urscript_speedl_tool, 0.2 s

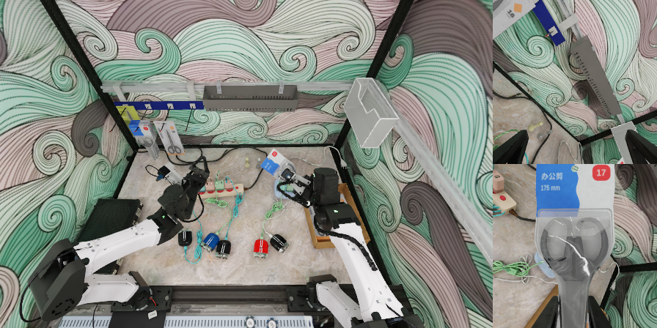R 186 630 434, -17 56 81, 60 -59 54, 29. L -179 584 477, 13 -4 99, 50 -86 -10, 95. Camera 883, -1 77 64, 100 1 0

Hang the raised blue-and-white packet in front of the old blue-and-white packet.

speedl(in_tool([0.095, -0.017, 0.042, -0.14, 0.34, -0.35]), a=5) # right
rq_move(194) # right
speedl(in_tool([-0.112, 0.062, 0.054, 0.05, 0.05, -0.39]), a=5) # left
rq_move(0) # left
